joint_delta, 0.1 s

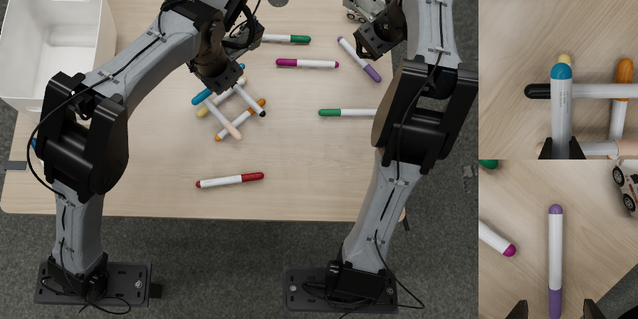R joints -11 133 118 -68 -8 -49, 478 -297 65, 14 11 -98, 63 -78 0, 45. L joints -29 122 102 -60 3 18, 390 5 70, 11 -13 -99, -73 -68 0, 13. Camera -26 -45 855, 31 1 -95, 3 -100 0

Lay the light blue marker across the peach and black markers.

R495506506500482487501 L501471479502509509497
